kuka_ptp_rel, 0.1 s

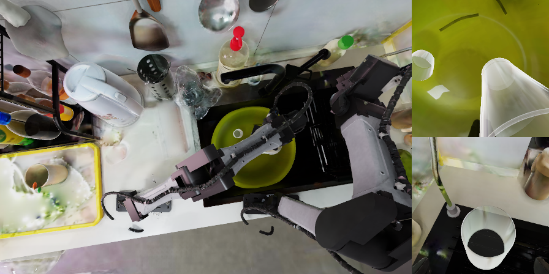R joints -21 92 62 -13 34 29, 369 -470 337, 37 -74 -56, -90 -44 -2, 92. L joints -61 144 118 -59 4 -41, 234 -211 145, -2 -10 -100, -34 -94 10, 5. Camera 150 -4 873, 13 2 -99, 1 -100 -2

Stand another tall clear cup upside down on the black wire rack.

R: PTP_REL {A1 0.34, A2 -1.20, A3 1.73, A4 -5.74, A5 -2.81, A6 2.39}
R: GRIP(93.0)
L: PTP_REL {A1 0.57, A2 -4.21, A3 -3.65, A4 1.29, A5 2.00, A6 2.01}
L: GRIP(0.0)
